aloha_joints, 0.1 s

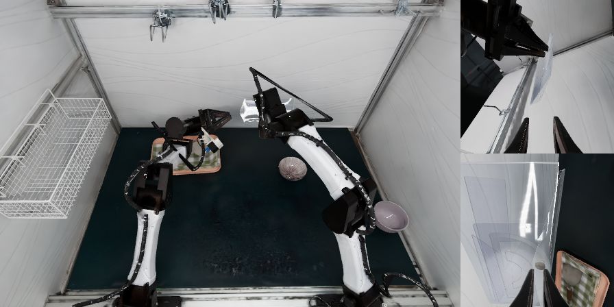R joints 31 125 136 -53 26 111, 521 -74 286, 79 -4 -61, -61 1 -79, 11. L joints -9 145 114 72 69 78, 550 64 280, 13 -96 23, 47 -14 -87, 26. Camera -129 61 886, 64 -1 -77, -1 -100 0
[-0.158, 2.536, 1.994, 1.254, 1.205, 1.362, 0.27, 0.538, 2.180, 2.367, -0.934, 0.459, 1.936, 0.11]

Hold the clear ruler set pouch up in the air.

[-0.158, 2.536, 1.994, 1.254, 1.205, 1.362, 0.27, 0.537, 2.177, 2.365, -0.935, 0.455, 1.929, 0.00]
